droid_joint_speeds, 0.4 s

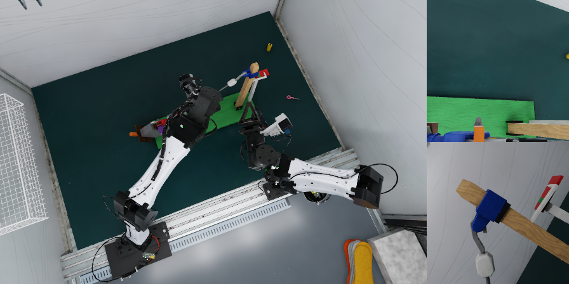R joints 52 51 25 31 69 56, 265 -216 280, 96 -29 4, -11 -47 -87, 58. L joints -53 114 113 -45 -20 -53, 367 -88 254, 68 -33 -66, -2 -90 43, 5. Camera 9 12 1093, 23 -8 -97, -34 -94 0

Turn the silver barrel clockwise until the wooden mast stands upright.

[0.00, 0.00, 0.00, 0.00, 0.00, 0.00, 0.36, -0.03, -0.07, -0.10, 0.00, -0.01, -0.03, 0.95]
